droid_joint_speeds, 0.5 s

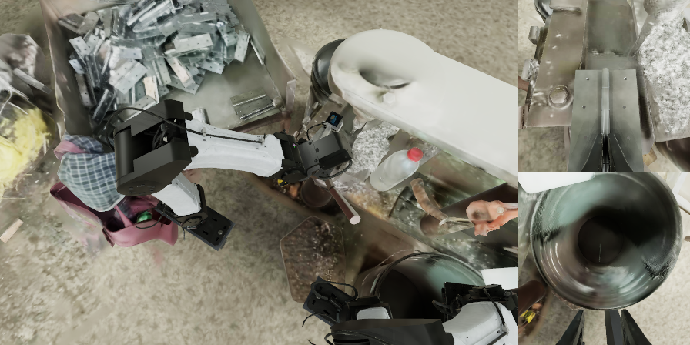R joints -49 65 34 -42 7 17, 131 -409 54, 10 -30 -95, -92 -39 3, 36. L joints -45 86 47 -15 -23 -36, 302 19 88, 65 -10 -75, -6 -99 8, 7. Camera -46 -4 756, 30 19 -93, 53 -85 0

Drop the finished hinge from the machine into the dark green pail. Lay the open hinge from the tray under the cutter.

[0.00, -0.01, 0.00, 0.00, 0.00, 0.01, 0.62, 0.00, 0.00, 0.00, 0.00, 0.00, 0.00, 1.00]
